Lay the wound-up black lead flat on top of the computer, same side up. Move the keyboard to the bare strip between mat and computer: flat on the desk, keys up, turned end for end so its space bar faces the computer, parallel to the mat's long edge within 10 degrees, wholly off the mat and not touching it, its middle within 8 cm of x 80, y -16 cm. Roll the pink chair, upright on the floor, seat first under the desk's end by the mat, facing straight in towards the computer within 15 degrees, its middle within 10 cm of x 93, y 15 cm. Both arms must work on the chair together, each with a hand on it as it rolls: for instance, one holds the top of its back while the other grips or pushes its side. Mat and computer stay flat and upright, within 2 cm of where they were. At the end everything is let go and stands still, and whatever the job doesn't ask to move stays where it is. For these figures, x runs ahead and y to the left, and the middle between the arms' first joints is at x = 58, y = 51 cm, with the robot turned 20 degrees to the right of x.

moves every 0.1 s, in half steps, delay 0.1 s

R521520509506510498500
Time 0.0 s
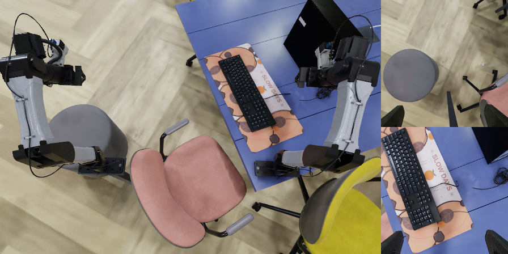C569 R611670366499588547600504496092 L389671366501587549600500498092

R543540516509518495500
R558550516512526492500
R563546512515530493500
R564544511516532491500
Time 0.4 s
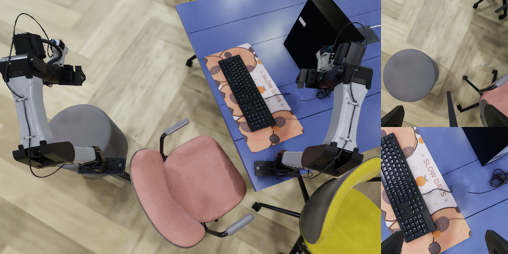C569 R618678370504586551599502489092 L389671366501587549600500498092

R564544511516532491500
R564546511513534491500
R566548509513534491500
R567546511515534493500
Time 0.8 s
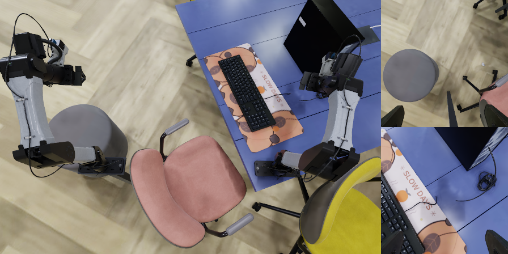C569 R626686373515581557597499476092 L389671366501587549600500498092

R569546510515534493495
R567544511515534493495
R567548511515534493500
R569556512513536494500
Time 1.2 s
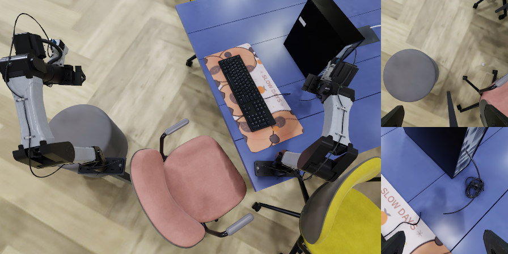C569 R637695377527574561592497462088 L389671366501587549600500498092

R567562511510536497500
R569562510509536495500
R570560511512536495500
R572558510512536495500
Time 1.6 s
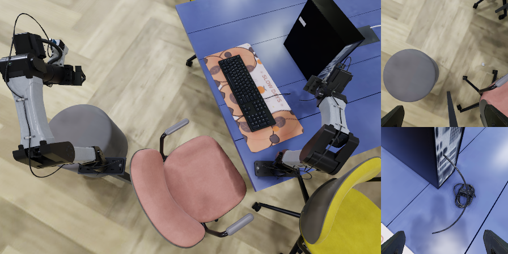C569 R647704381540567562585498448088 L389671366501587549600500498092

R566556507510534497500
R550540500506528498500
R541532499506524498495
R541524502509522495495
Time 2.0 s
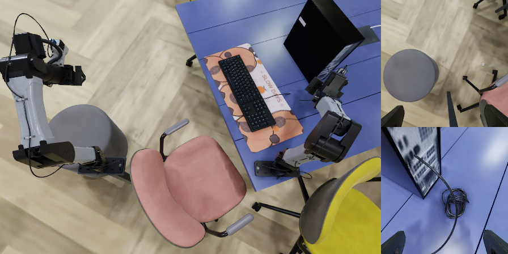C569 R657714384551562559576499435087 L389671366501587549600500498092

R538526502507522496500
R534528497504520499500
R530520498504518499500
R527514498506516498500
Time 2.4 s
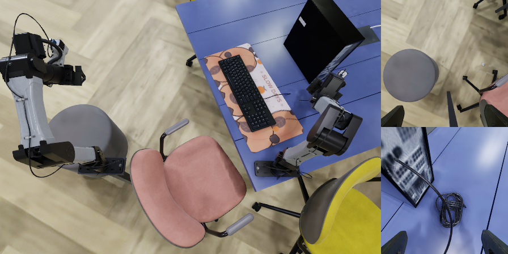C569 R662718385557559557571500430084 L389671366501587549600500498092

R524512498505514496500
R523512496503512497500
R523512496503512497500
R523512496504512499500
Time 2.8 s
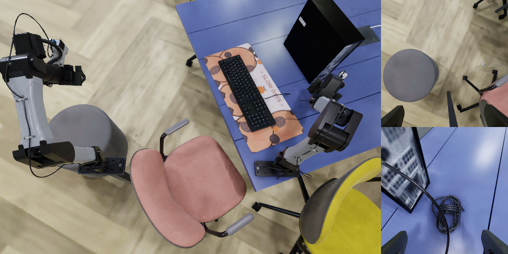C569 R664720386560557556568500427084 L389671366501587549600500498092

R517508496503510500500
R513504494503510500500
R512500495502508499500
R512500495502508499500
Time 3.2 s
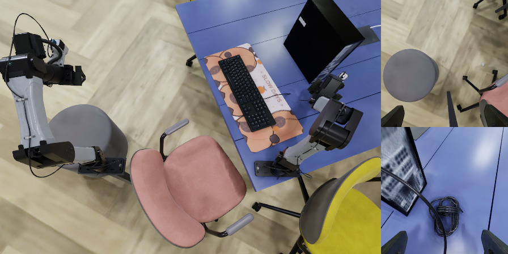C569 R665721386561557555567501425084 L389671366501587549600500498092

R510500497502506499500
R510498497
R509498498
R506498498
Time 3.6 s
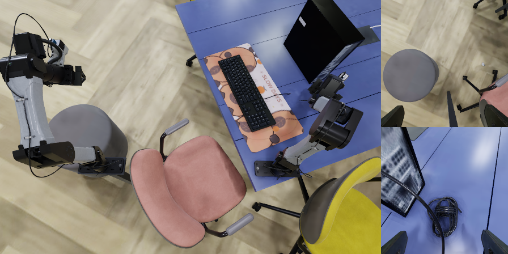C569 R666721385562556554565501424084 L389671366501587549600500498092

R504498499
hold
hold
hold
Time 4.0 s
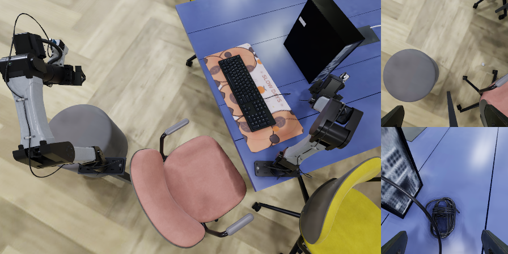C569 R667721385563556554564501423084 L389671366501587549600500498092

hold
R502494490500484500500
R502488477502468499500
R498486470502454499500
R488470476502442496500
R480464486505434493505
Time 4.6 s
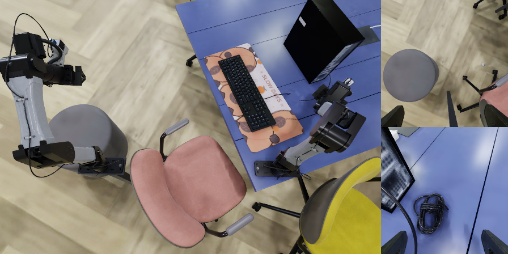C569 R671723379558557558570502428084 L389671366501587549600500498092

R474468488505430493506
R472478492503428495505
R473482497505426496500
R478478505508426493500
